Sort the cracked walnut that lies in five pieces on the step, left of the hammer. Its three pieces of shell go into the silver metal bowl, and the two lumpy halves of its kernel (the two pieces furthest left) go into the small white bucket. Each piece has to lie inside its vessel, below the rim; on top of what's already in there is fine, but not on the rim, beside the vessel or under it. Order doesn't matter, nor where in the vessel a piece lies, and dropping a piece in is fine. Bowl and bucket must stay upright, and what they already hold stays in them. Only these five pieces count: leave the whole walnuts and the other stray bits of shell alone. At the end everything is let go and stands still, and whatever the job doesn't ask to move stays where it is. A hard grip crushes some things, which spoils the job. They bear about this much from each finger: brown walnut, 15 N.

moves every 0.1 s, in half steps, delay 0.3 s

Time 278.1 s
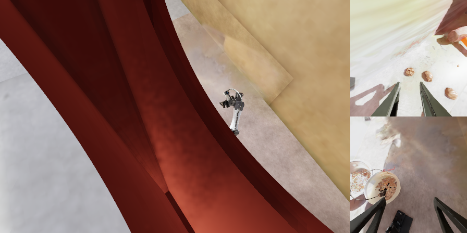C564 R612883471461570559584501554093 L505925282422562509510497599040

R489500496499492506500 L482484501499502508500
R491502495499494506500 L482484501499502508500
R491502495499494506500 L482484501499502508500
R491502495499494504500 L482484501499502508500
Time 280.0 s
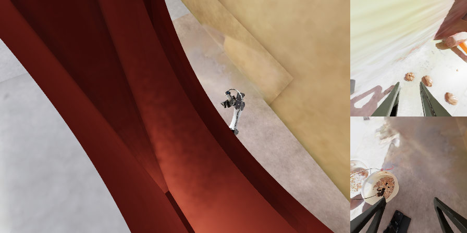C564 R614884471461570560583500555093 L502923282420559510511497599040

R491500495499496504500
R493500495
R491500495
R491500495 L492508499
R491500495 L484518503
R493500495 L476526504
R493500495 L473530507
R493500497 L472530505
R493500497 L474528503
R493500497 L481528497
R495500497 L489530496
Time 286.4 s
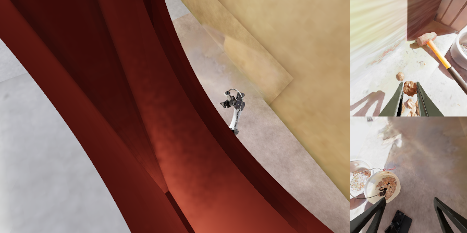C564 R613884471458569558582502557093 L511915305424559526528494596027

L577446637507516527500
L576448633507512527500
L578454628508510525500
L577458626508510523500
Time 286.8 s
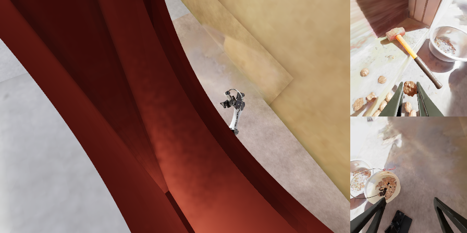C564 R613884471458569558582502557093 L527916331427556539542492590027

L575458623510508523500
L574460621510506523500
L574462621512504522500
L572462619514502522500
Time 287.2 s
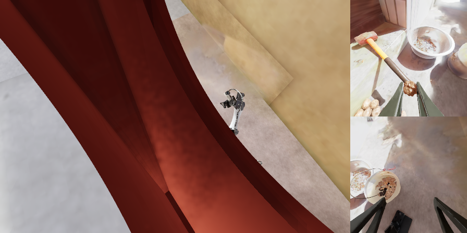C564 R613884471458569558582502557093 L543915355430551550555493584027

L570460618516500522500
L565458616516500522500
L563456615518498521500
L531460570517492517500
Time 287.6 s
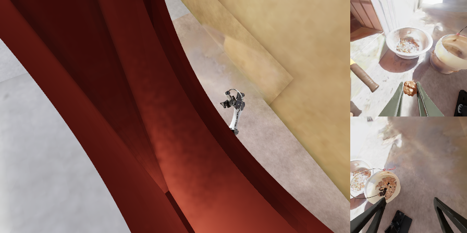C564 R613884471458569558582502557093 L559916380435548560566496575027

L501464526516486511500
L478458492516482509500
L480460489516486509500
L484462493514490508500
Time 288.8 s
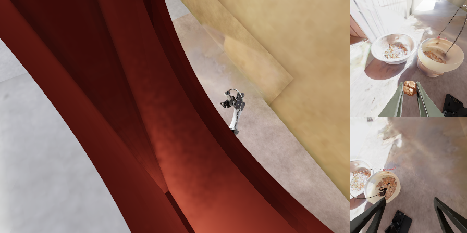C564 R613884471458569558582502557093 L571915398435541564569499572027

L491470495511494506500
L491468495511494506500
L491470495511494506500
L491468495511494506500
L491468495511494506500
L491468495511494506500
L491470495511494506500
L491468495511494506500
L493470495511494506500
L493472495509496506500
L495472495509496505500
L495474495509496505500
L495474495509496505500
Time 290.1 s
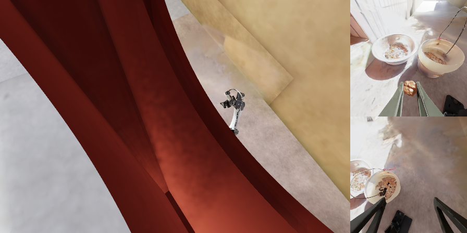C564 R613884471458569558582502557093 L570914398434540563569498573027

L484472513511516506500
L475470533513536506500
L466468559518562507500
L470460583520584511500
L479444599525600514500
L490432605529608517500
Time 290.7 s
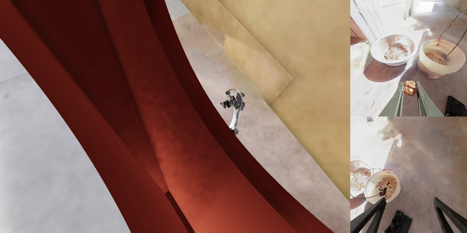C564 R613884471458569558582502557093 L566916398438541567572496569027

L503432607530610519500
L510440602530610519500
L510452612523582516500
L507466621516554511500
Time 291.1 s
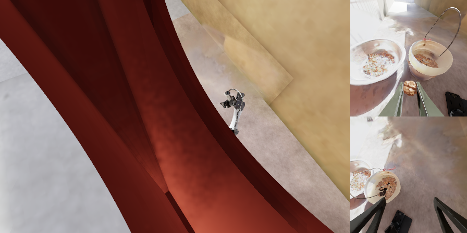C564 R613884471458569558582502557093 L557916411470537588593491536027

L511478618511530506500
L515482617507518503500
L509486598506510501500
L496484582
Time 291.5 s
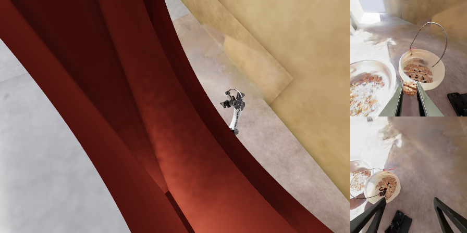C564 R613884471458569558582502557093 L553913429501528596600495501027

L492486560
L490484548
L495482527502498502514
L499480516502498502514
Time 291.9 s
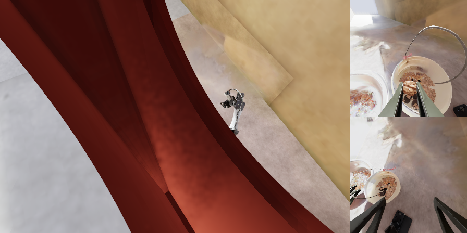C564 R613884471458569558582502557093 L554915445508526596600495493027

L501482508502500500509
L501482506
L501482506
L501484506
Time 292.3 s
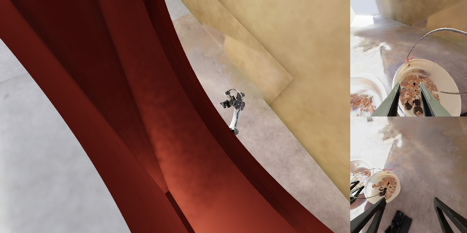C564 R613884471458569558582502557093 L553915449507526596600496494040

L503486506
L503486506
L503488506
L503486506
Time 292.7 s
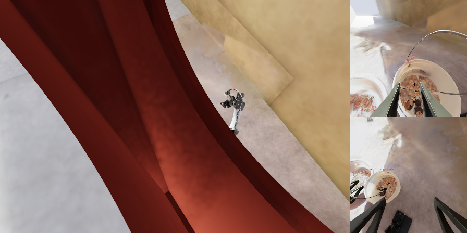C564 R613884471458569558582502557093 L553914449507526596600496494041

L503486506
L503488506
L503486506
L503486506
L503486506
L503486506
L503486506
L503488504
L503494504
L502500502
L502500502
hold
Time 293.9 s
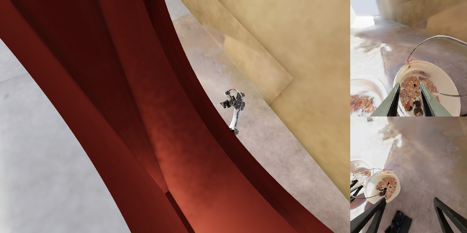C564 R613884471458569558582502557093 L553913450507525597600496494041

hold
L504498501
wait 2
L504496479
L507494458
L511488411
L513470370
L507444332508500509500
L505432320508500513500
L506450318502496510500
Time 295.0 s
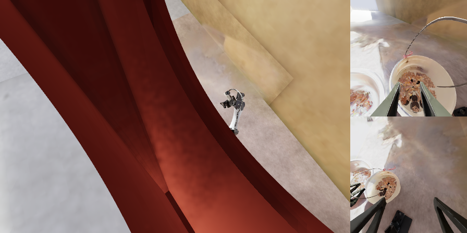C564 R613884471458569558582502557093 L554918444508529595599490495041

L505476320492492503500
L501498323486488499500
L497510322481486495500
L499516321481484493500
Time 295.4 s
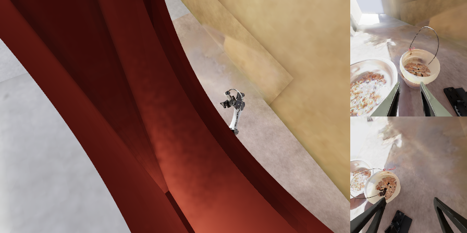C564 R613884471458569558582502557093 L551910419502527596600494500041

L503518323480486491500
L504510327481486493500
L504498331481486495500
L505496333483488495500
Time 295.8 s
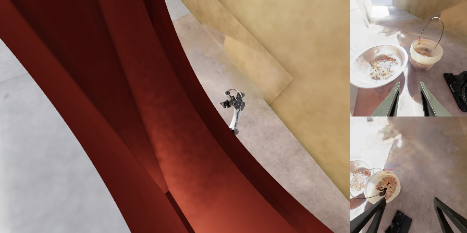C564 R613884471458569558582502557093 L544911387488536592598493516041

L503508335482488491500
L501520335483486487500
L503526337483486485500
L504522339481486487500
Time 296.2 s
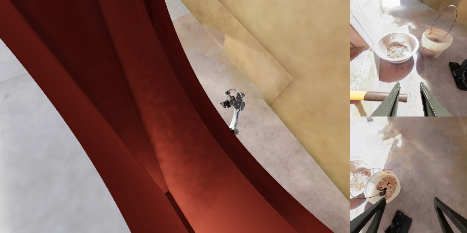C564 R613884471458569558582502557093 L540909361476545586596495529041

L502516341482486489500
L502516351484486489500
L501516360485486486500
L503520378487486486500
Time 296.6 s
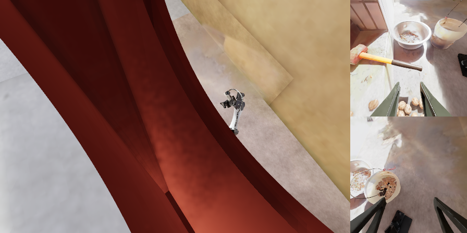C564 R613884471458569558582502557093 L533912329466554577590496543041

L501524392489488486500
L501532413494492487500
L495536426498496488500
L496542446502500487500
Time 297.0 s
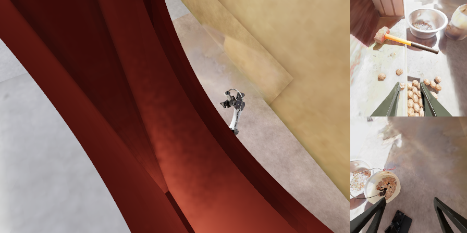C564 R613884471458569558582502557093 L528914304458562567585500553041

L495542462504502489500
L500534480505502491500
L502526489505502493500
L509514494505502493500
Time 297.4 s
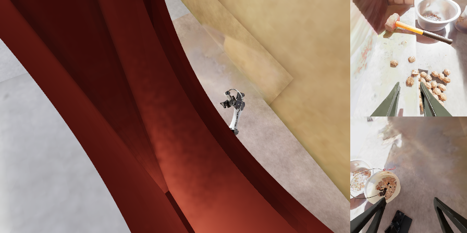C564 R613884471458569558582502557093 L523919291457565563583501556041

L514506498505502493500
L516502499505500495500
L516502499505500495500
L516502499505500495500
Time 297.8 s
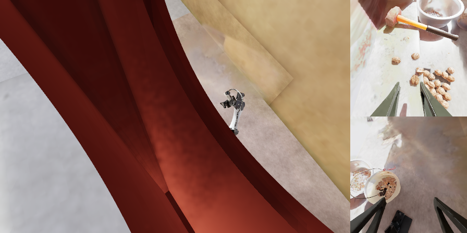C564 R613884471458569558582502557093 L521923289458566563583500556041

L516502499505500495500
L516502499505500495500
L516502499505500495500
L514502500505500495500
L511502504505500495500
L509502506505502495500
L508502509505502495500
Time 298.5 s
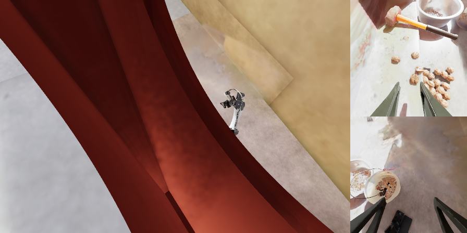C564 R613884471458569558582502557093 L522923289458566563583499556041

L508502509505500495500
L508502509505500493500
L508502509505500493500
L508502509505500493500
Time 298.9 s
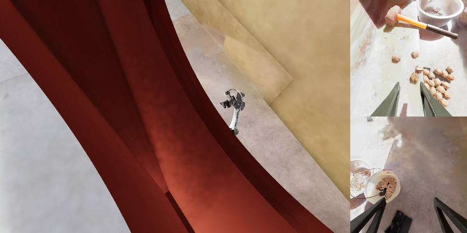C564 R613884471458569558582502557093 L522923288458566563583500556041

L508502509505500493500
L508502509505500493500
L508502509505500493500
L508502509505500495500
L508502509505500495500
L508502509505500493500
L508502509505500495500
L508502509505500495500
L508502509505500495500
L509512515505500495500
L510524523505500495500
L507526525
L495504519494500511500
L482484511486500523500
L477478508484500525500
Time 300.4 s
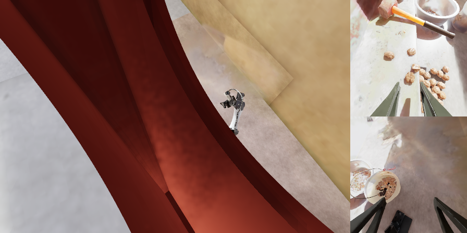C564 R613884471458569558582502557093 L525930290465565567582488555041

L474476501486500525500
L475476494488500522500
L476474492487500521500
L479474494489500518500
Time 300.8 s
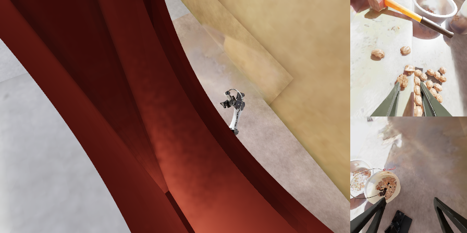C564 R613884471458569558582502557093 L527934294466565568582486555041

L481474493489500518500
L481474495489500518500
L481474495489500518500
L481474495489500518500
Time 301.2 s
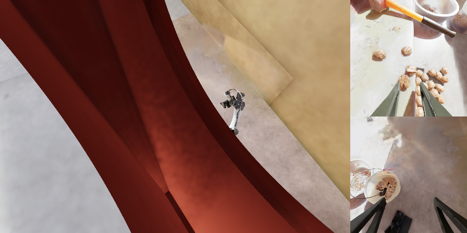C564 R613884471458569558582502557093 L526934294465565567582487556041

L481474495489502518500
L483474495489502518500
L483474495489502518500
L483474495489500518500
L483474495489500518500
L483474495489502518500
L481470495489502518500
L481470495489502518500
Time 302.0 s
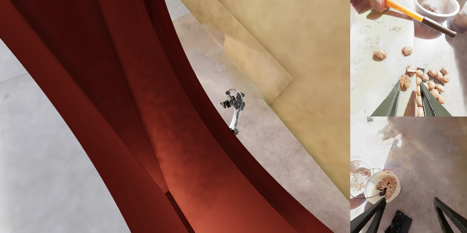C564 R613884471458569558582502557093 L526934294465565567582487556041

L481470495489500518500
L481470495489500518500
L481470495489502518500
L481470495489502518500
L481470495489502518500
L481470495489502518500
L481470495489502518500
L481470495489502518500
L481470495489502518500
L475472496487502521500
L471474497486502523500
L471478497488502522500
L473484495489502520500
L479496494491502516500
